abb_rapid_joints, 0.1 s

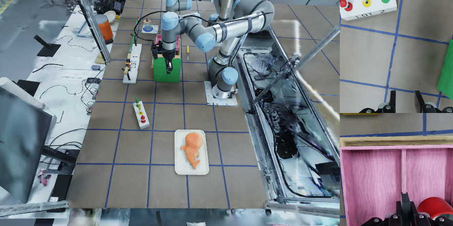R joints 110 -84 106 -114 -90 -159, 442 -78 185, 0 0 -100, 3 100 0, 11. L joints -63 -82 -98 -90 90 17, 449 449 337, 1 0 -100, 18 -98 0, 28. Camera 455 1131 1014, -2 -48 -87, -100 -1 3
T_ROB_R: MoveAbsJ [109.5,-84.0,106.4,-114.4,-90.5,-158.8], vmax, fine, tool0;
T_ROB_R: g_MoveTo 10.8;
T_ROB_L: MoveAbsJ [-63.5,-82.0,-97.8,-89.6,89.7,16.7], vmax, fine, tool0;
T_ROB_L: g_MoveTo 27.9;

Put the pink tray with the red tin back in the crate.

T_ROB_R: MoveAbsJ [109.7,-83.6,107.9,-116.5,-90.7,-158.2], vmax, fine, tool0;
T_ROB_R: g_MoveTo 0.1;
